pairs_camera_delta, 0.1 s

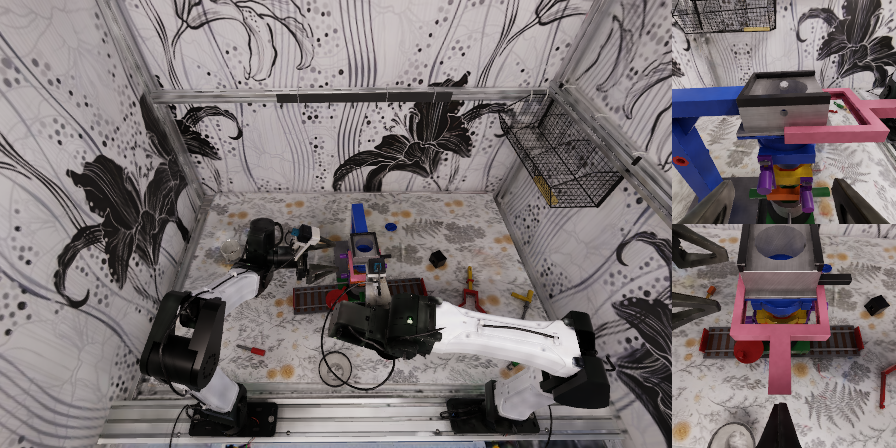R 80 172 698, -4 -10 99, 100 -5 4, 0. L -9 82 803, 99 0 16, 10 79 -61, 71. Camera 897, -1 -64 -77

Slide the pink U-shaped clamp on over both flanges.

R: position x=-1 y=-4 z=+5 rotation rx=-0.2 ry=+0.1 rz=-0.2 | L: position x=+0 y=+2 z=+0 rotation rx=-1.5 ry=+0.2 rz=+0.6 grip=+1
